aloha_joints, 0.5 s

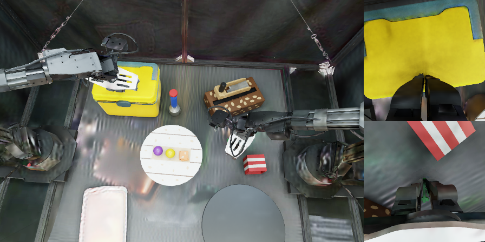R joints -14 -3 42 0 49 20, 64 -207 44, 0 0 -100, -83 56 0, 3. L joints 28 -9 23 16 65 -60, 193 192 177, 30 -5 -95, -16 -99 1, 0. Camera -189 -24 871, 37 2 -93, 6 -100 0
[0.482, -0.157, 0.410, 0.273, 1.138, -1.040, 0.00, -0.240, -0.060, 0.741, -0.008, 0.860, 0.352, 0.05]

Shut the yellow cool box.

[0.472, -0.144, 0.455, 0.277, 1.090, -1.056, 0.00, -0.240, -0.061, 0.741, -0.008, 0.860, 0.352, 0.00]
